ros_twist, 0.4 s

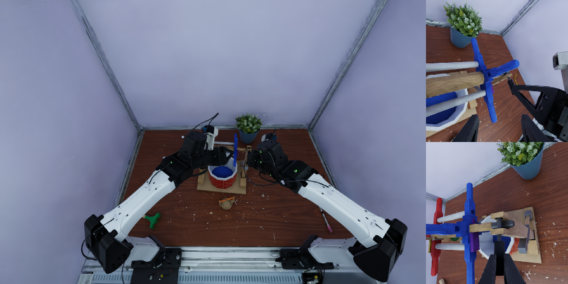R 326 -88 276, 73 28 -62, -11 -85 -51, 11. L 312 17 319, 53 -71 -47, -40 -70 60, 50. Camera -104 50 895, 64 3 -77, 1 -100 -3

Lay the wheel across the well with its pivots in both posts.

right_twist: {linear: {x: 0.000, y: 0.003, z: -0.006}, angular: {x: 0.03, y: 0.02, z: 0.01}}
right_gripper: {position: 0.000}
left_twist: {linear: {x: 0.000, y: 0.000, z: 0.000}, angular: {x: 0.00, y: 0.00, z: 0.00}}
left_gripper: {position: 0.050}
